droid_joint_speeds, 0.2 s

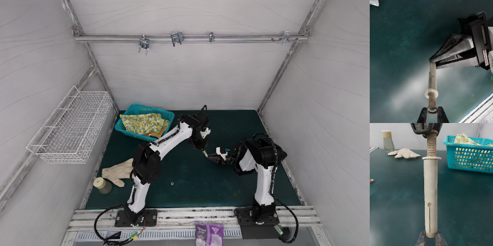R joints 9 123 30 76 -71 -19, 304 -89 58, 16 98 -10, 99 -15 5, 10. L joints -44 118 111 -69 15 -12, 302 -41 154, 0 -35 -94, -54 -79 30, 11. Camera -126 68 882, 65 -2 -76, -2 -100 1

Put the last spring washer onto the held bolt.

[0.00, 0.00, 0.00, 0.00, 0.00, 0.00, 1.00, -0.01, 0.01, -0.06, 0.07, 0.00, -0.01, 1.00]
